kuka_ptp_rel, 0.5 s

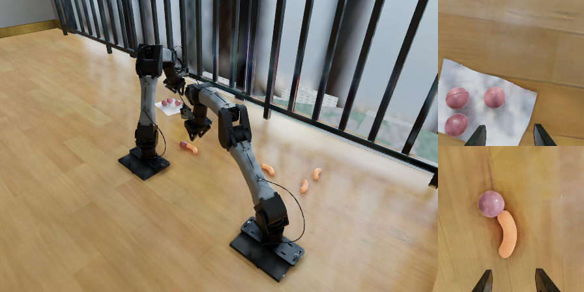R joints 70 149 148 -76 -3 -13, 182 207 79, 3 23 -97, 99 -12 0, 42. L joints 36 118 96 -48 10 25, 402 563 98, 37 6 -93, 15 -99 0, 46. Camera -545 -564 788, 61 54 -58, 67 -75 1

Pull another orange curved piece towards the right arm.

R: PTP_REL {A1 0.53, A2 4.12, A3 1.63, A4 2.33, A5 -0.23, A6 0.83}
R: GRIP(43.0)
L: PTP_REL {A1 -1.37, A2 -1.65, A3 -1.26, A4 -3.35, A5 2.76, A6 -3.48}
